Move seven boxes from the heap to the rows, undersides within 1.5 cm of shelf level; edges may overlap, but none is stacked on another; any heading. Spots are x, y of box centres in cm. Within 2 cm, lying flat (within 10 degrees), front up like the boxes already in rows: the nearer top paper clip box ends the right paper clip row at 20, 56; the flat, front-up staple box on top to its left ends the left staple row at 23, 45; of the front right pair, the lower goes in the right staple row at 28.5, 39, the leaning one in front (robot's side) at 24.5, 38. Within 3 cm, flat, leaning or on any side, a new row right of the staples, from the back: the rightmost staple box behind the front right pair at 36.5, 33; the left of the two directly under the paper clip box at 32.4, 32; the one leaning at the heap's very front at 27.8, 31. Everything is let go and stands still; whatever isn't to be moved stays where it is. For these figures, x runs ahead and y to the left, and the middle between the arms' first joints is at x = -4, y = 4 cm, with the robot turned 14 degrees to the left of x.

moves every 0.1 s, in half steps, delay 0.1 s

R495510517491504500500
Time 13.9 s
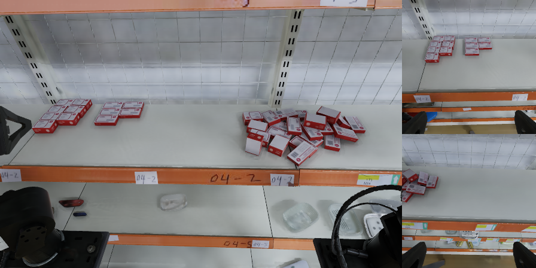C542 R648565319504556583600496498094 L413563328506552585600497494094

R489520535480508502500
R470528559474516504500
R459522574472524503500
R445526585474532504500
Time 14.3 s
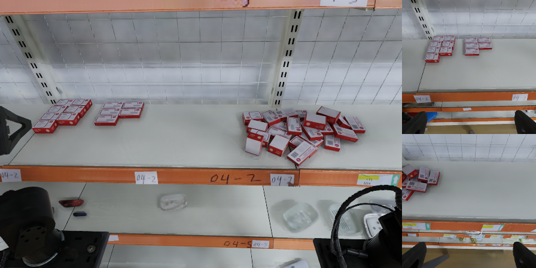C542 R643570326503563578600499498094 L413563328506552585600497494094

R441530594478536506500
R437536595482538507500
R439538589486540507500
R445534581491540505500
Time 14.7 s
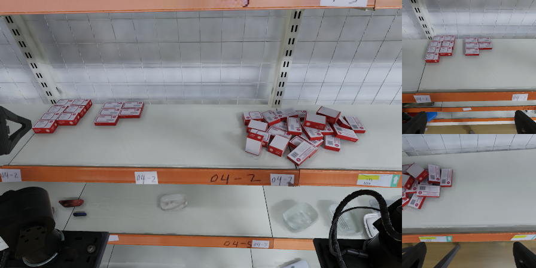C542 R625578342502574568600504493094 L413563328506552585600497494094

R451530577493540501500
R455518574497542497494
R457510573501542492494
R459504569505544489494
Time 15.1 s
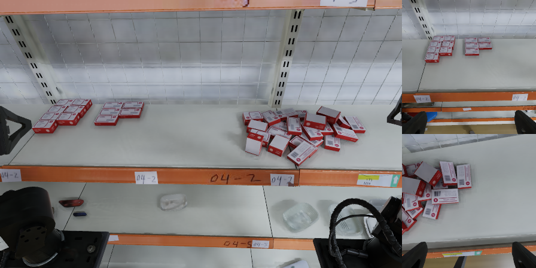C542 R608586354502580559599508486090 L413563328506552585600497494094

R460500567509546489500
R457494564513546486500
R455490563517548486500
R448486565522548484495
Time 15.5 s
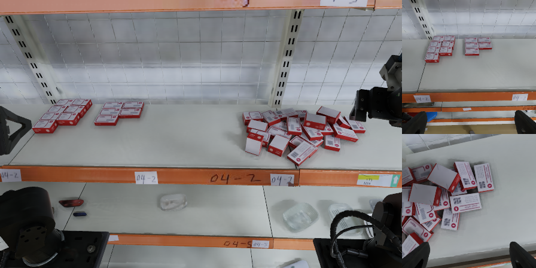C542 R594591362509583555597504477086 L413563328506552585600497494094

R443484567526548485495
R437486569532542488500
R433482573534536491500
R456490575535526496500
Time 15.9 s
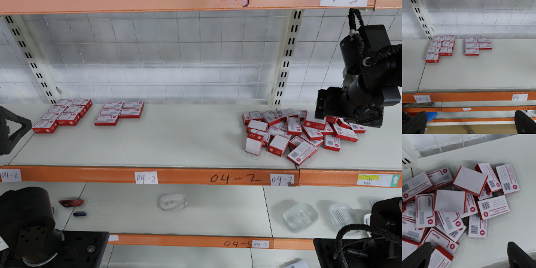C542 R578595368519581555595498469082 L413563328506552585600497494094

R476498575530518500500
R502500560523512501500
R512508538513506501500
R513500525511506500500
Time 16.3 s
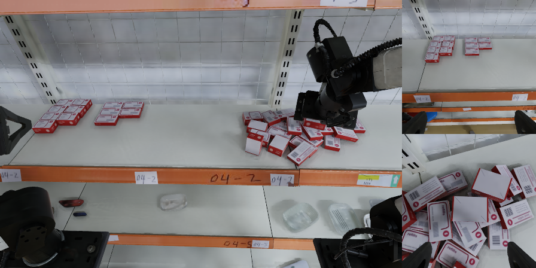C542 R572599374522580557594498466082 L413563328506552585600497494094

R511496520511504500500
R504490521512502499500
R504488521512502499500
R505488519512502499500
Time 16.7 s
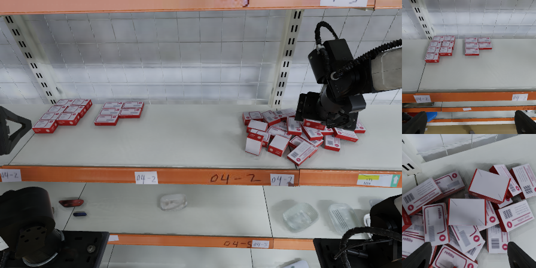C542 R574601374522580556594499465082 L413563328506552585600497494094

R505488519512502499500
R504490517510502498500
R504492511507502499500
R504494506
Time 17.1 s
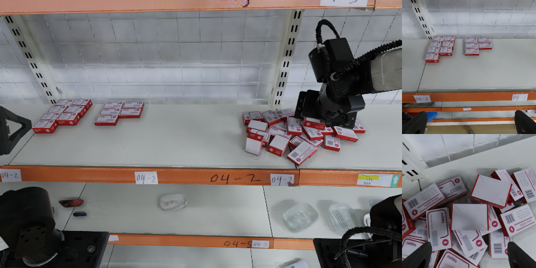C542 R573600376522578559593501464082 L413563328506552585600497494094

R505496502
R506498501
R505500498
hold
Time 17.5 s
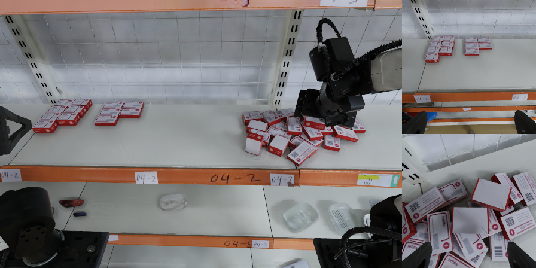C542 R574599377522577560593501464082 L413563328506552585600497494094

hold
hold
hold
R503506514504500500500
R505512528511502500500
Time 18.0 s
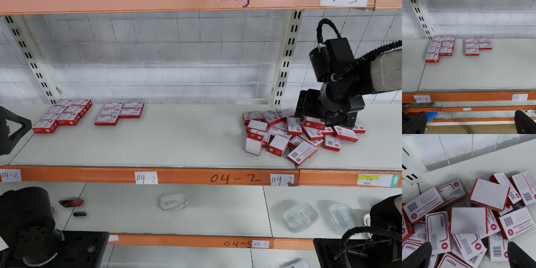C542 R574599377523576560593500464082 L413563328506552585600497494094

R509528534511502500500
R509538534509500500500
R507536529506500501500
R502528525504498502500
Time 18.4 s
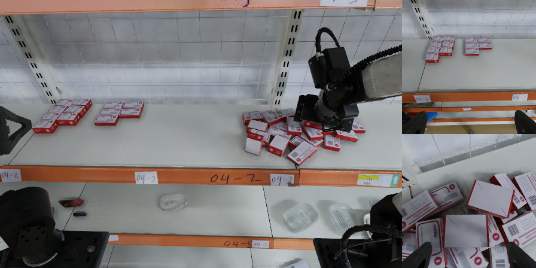C542 R576605380525575561593500462082 L413563328506552585600497494094

R499520517502498501500
R498518510499498502500
R498514505
R497510503
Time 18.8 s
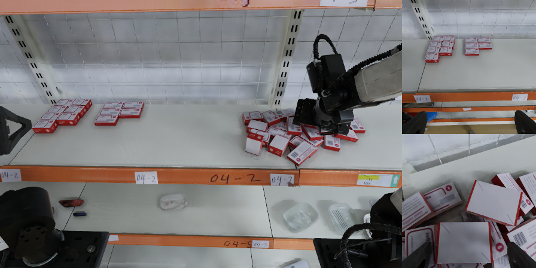C542 R577609382526575561592499462082 L413563328506552585600497494094

R497506503
R495504502
R496506500
R496506500
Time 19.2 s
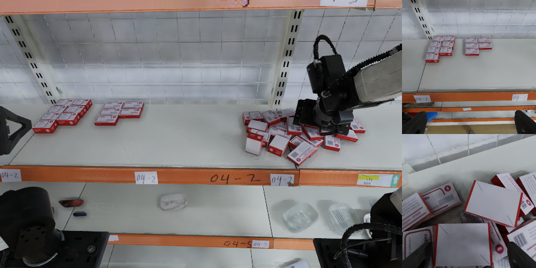C542 R577609382526575561592499462082 L413563328506552585600497494094

R496504500
R493504501
R495502502
R496502500
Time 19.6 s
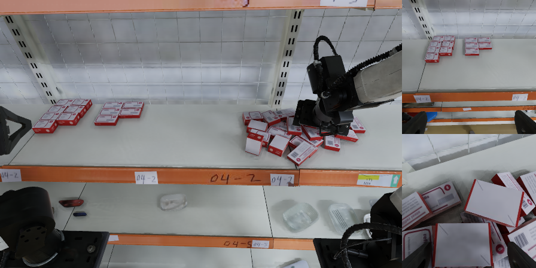C542 R577610382525576560593499462082 L413563328506552585600497494094

hold
hold
hold
R500498500500500500460
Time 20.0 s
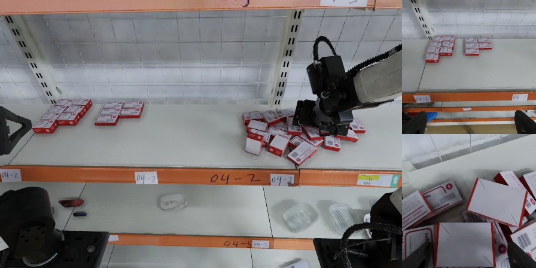C542 R577610382524576560593500463082 L413563328506552585600497494094

R500500500500500500460
R500498500500500500477
R501500498500500500490
R501500498500500500491
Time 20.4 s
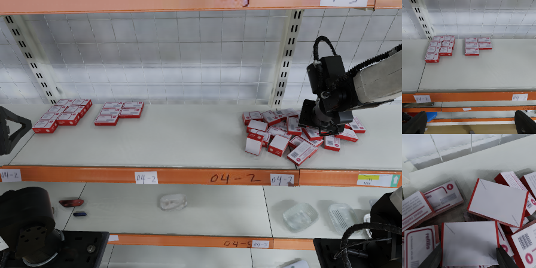C542 R577610382524576561593500463050 L413563328506552585600497494094

R501500498500500500491
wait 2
R500490491496500498490 L513502501498500495500
R499482482493502497490 L524504504497498488500
R494468480493498497490 L557508510493500475500
R492456479493494495490 L582510516489502465500
R473432497504482495490 L612510527487508451500
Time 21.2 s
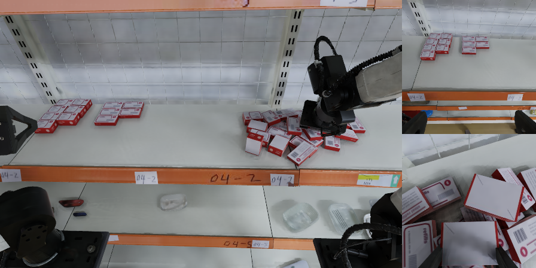C542 R577609380524577559593499463048 L416564329508554584600491496094

R453414517517470496493 L637506536485516439500
R428400530533446490493 L647504544484522427500
R412396531544428484493 L648500547484522421500
R397400521553414478490 L641494551485526415500
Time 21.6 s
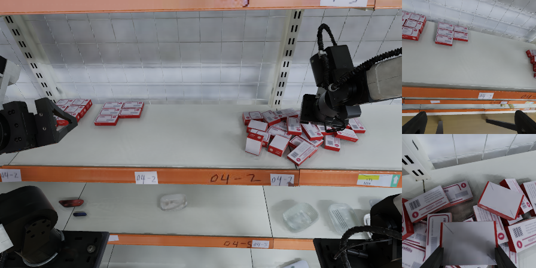C542 R571601380517573566598498478047 L431569333522559578594467498094

R390408507559408475490 L652484551488540412500
R387410499564406473490 L651478549487550409495
R386404496569406476490 L645470548487550409495
R387400490574408476490 L633464545485550409494
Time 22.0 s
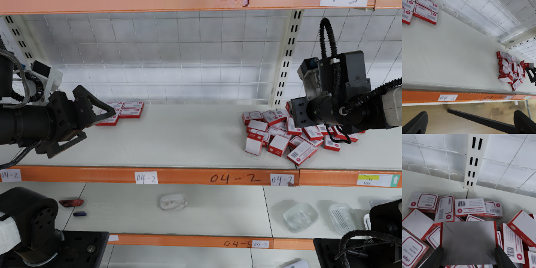C542 R559594378492557582597486519047 L448574342549556567576435498091

R387398483576408476490 L628456543486552407500
R386400476576410476490 L618448540484554408500
R386404470576410476490 L608442538483556410500
R387408464578410477490 L601432533480560415500
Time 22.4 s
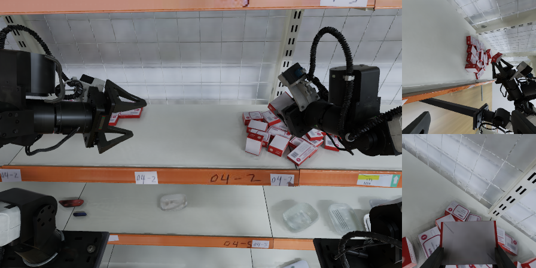C542 R546589374462539584579466551047 L466578350580540545543410503087

R389412458579410478490 L596426531479564419500
R392418453579412480490 L586420522482562431500
R394422447579412480490 L578422510484562443500
R398424444580414482490 L569416497498552455500
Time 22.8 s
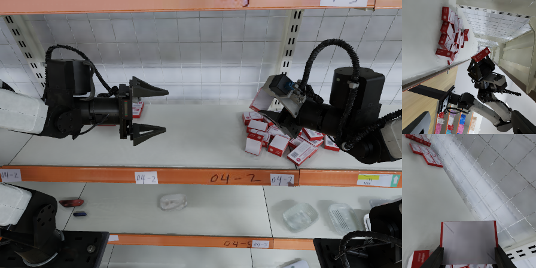C542 R532582369434522572549441564047 L479579358596517520513404523087

R399430441579412484490 L558420493507542468500
R400428443582412488490 L534434487511528479500
R403422447585414491490 L518454488510520487500
R408424451584416497490 L508470491508512492500
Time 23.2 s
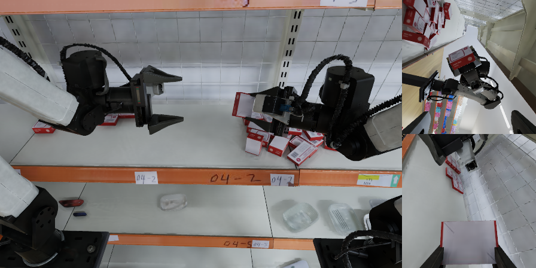C542 R520580363412513546518420557047 L487572359600503503502403525087

R412434451581420500490 L507480494506510496500
R425444461569432502490 L506484496506508496500
R437450468559444504490 L506486496505508498500
R457458488537466505504 L506488496505508498500
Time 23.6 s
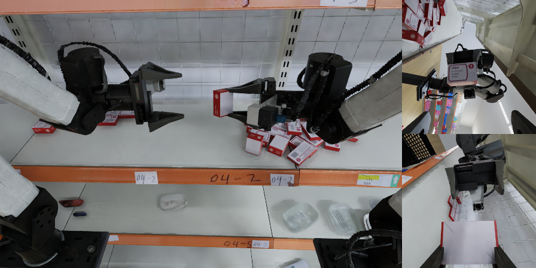C542 R508574358401505516500405532047 L487570358600501501501403523087

R471468507520484504500 L504494495
R482476507509492504490
R485478504505494502490
R487482501505494502490
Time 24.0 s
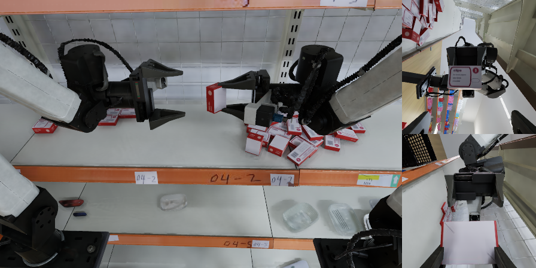C542 R505571359400503509499403522047 L488569358600500498500402521087

R487482501505494502504
R487482501504494502500
R487482501504494502490
R489486500502494501490
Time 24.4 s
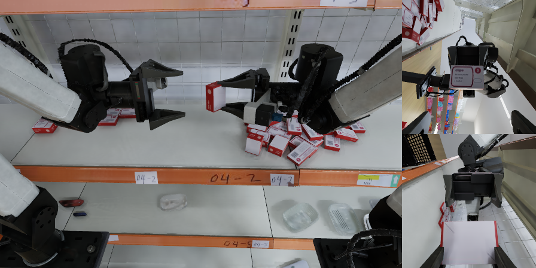C542 R505570359400503509499402521047 L488569358600500498500402521087

R493498497
R497504497496498498504
R499508497
R500506500496500498490
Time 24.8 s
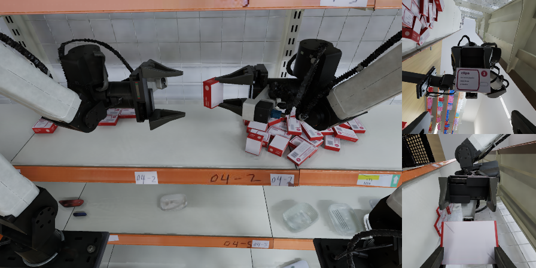C542 R504568359400502507499402519047 L488569358600500498500402521087

R500504500
hold
R500502500500500500504
hold
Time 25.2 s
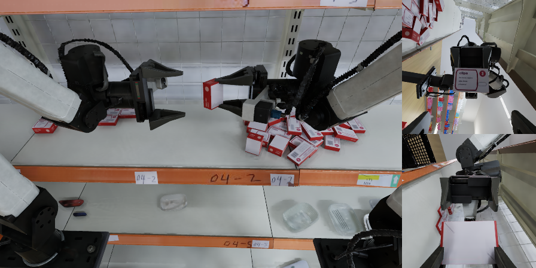C542 R504569359400502507499402520047 L488569358600500498500402521087

R500500500500500500490
hold
hold
R500498500502500501504 L518502504498496499500
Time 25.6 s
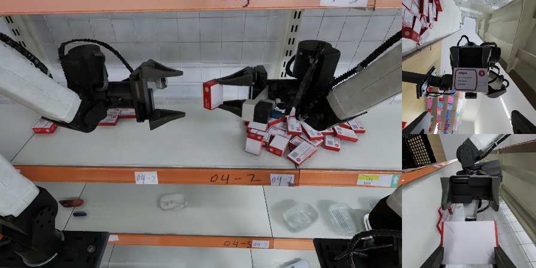C542 R503569359400503507499402520047 L488569358600500498500402521087

L539502506497492501500
R500498500500500500490 L550498505500492500500
L547492512503490499500
L535492520503488499500
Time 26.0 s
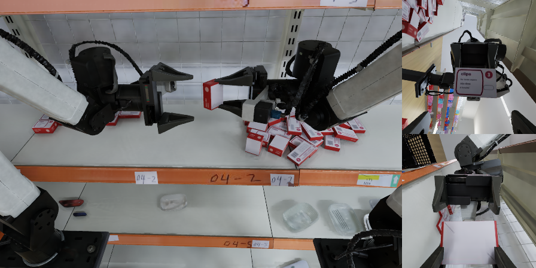C542 R503569359400503507499402520047 L494570355600500495502402522087

R500498500500500500504 L528494521500488500500
L524494519500490500500
R500498500500500500490 L527494518500492500500
L522496514500494500500
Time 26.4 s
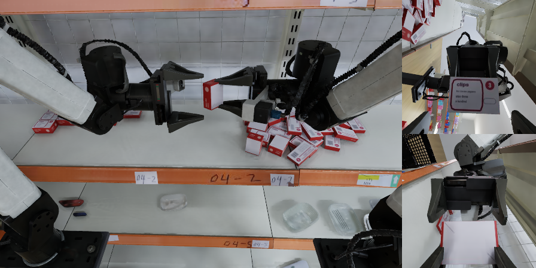C542 R503569359400503507499402520047 L499569355600500496501402521087

L516496507500496500500
R500498500500500500504 L508496508
L504496511
R500498500502500501490 L503496514
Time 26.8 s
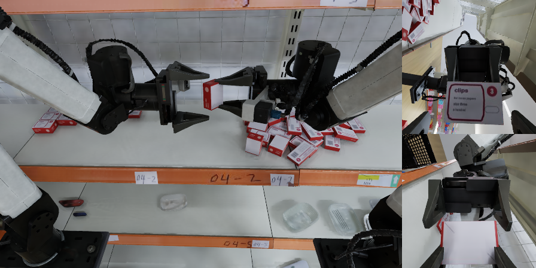C542 R503569359400503507499402521047 L501569354600500495501402521087

L503496514
L503496514
R500498500502500501504 L503496514
L501498512
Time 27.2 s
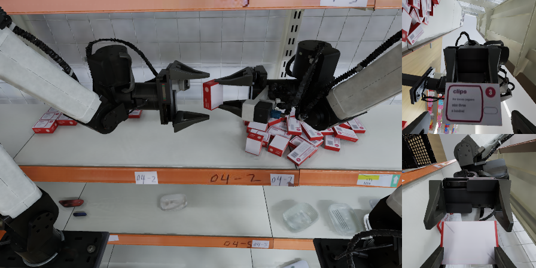C542 R503569359400503506499402521047 L501569355600500496501402521087

R500498500502500501490 L501500507
L500502504
hold
R500498500502500501504
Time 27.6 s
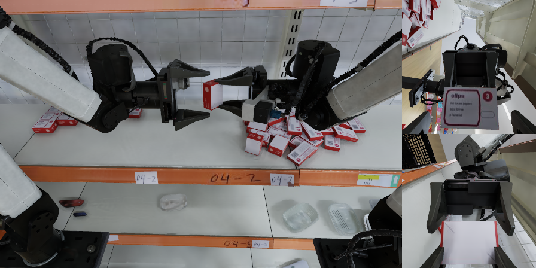C542 R503569359400503506499402521047 L501569356600500498501402521087

L501500498500502500460
R500498500502500501490 L501500498500502500460
L498500499500502500472
L498498499501500498487
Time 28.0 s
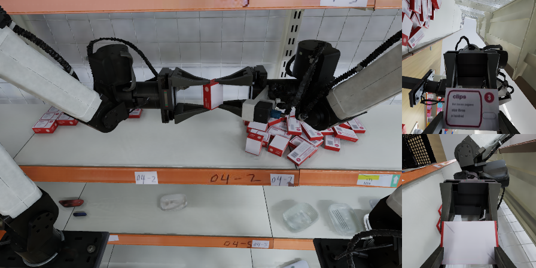C542 R503569359400503507499402521047 L501569356600501498501402521054

L498498499501502498487
L498498499501502498487
hold
hold
R500500500500500500525
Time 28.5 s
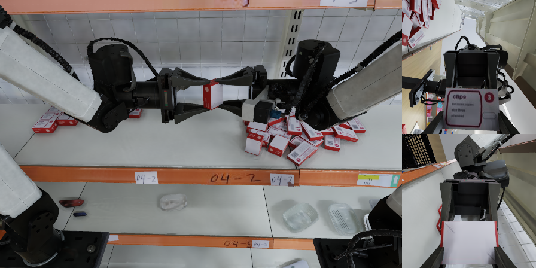C542 R503569359400503507499402520047 L501569356600500498501402521054

R500498500499500502525
R500500500499500502517
R500504500 L498492499
R529508493492498499500 L466494498504502500490
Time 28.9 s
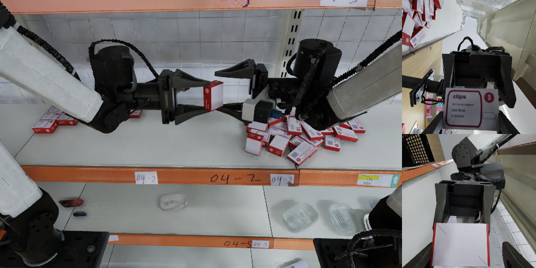C542 R503568359400501507500402517071 L501570357600501498501403523054

R559512489486494496500 L433500499505504502490
R580520498476508496500 L399518506514494508490
R590526509463522495500 L383540503520484515490
R578548510439542491500 L377570503526472531490
